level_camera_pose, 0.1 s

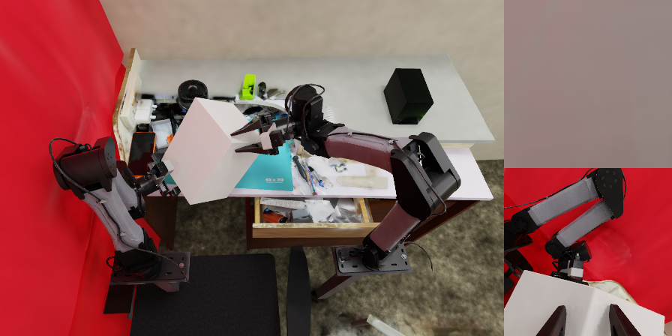R -28 606 428, -96 5 -29, -24 -70 67, 39. L -209 803 466, 80 13 58, 52 32 -79, 92. Camera 861, 1 86 50, 100 -1 0
R493652357404505471476430567039 L448701367580513558552532421092

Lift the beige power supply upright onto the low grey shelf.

R493659356404511474472440575037 L453696367587508549542540419091
